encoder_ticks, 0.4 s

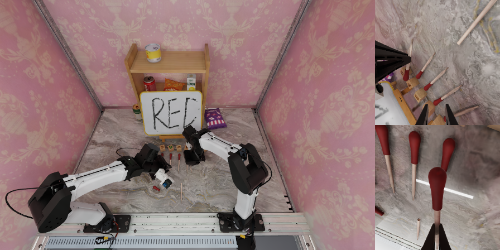R joints 35 104 74 -56 -13 24, 262 -78 66, -7 23 -97, 18 -95 -24, 5. L joints -44 80 44 -16 13 96, 228 35 94, 27 -58 -77, -48 61 -63, 22. Camera -122 -64 874, 63 0 -78, -1 -100 -1
2443,3230,2894,1413,1901,2325,5,1553,2958,2548,1861,2198,3145,22

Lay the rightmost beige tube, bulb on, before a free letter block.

2459,3282,2859,1467,2068,2463,1,1493,2991,2632,1596,2078,2967,22
